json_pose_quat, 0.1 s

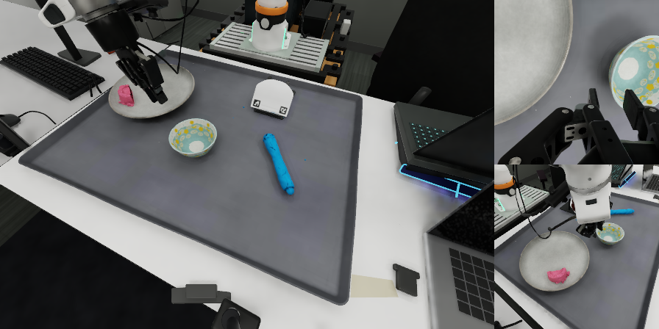R 629 -49 122, 2 33 -94, 20 92 33, 33. Camera 900 303 421, -51 -22 -83, -42 91 2
{"arm": {"position": [0.629, -0.049, 0.122], "rotation": [0.007, -0.101, -0.981, -0.167], "gripper": 0.033}}

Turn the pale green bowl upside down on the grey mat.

{"arm": {"position": [0.649, -0.042, 0.107], "rotation": [0.005, -0.018, -0.983, -0.180], "gripper": 0.032}}
